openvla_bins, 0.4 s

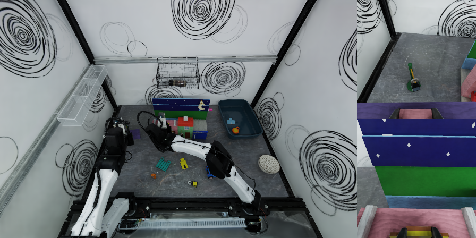R -90 27 901, 2 -52 85, 100 1 -2, 23. L -284 69 758, -22 -39 90, 97 -14 18, 28. Camera 890, 0 -64 -77

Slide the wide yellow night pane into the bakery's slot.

128 132 133 126 130 127 0 128 128 128 128 128 128 0
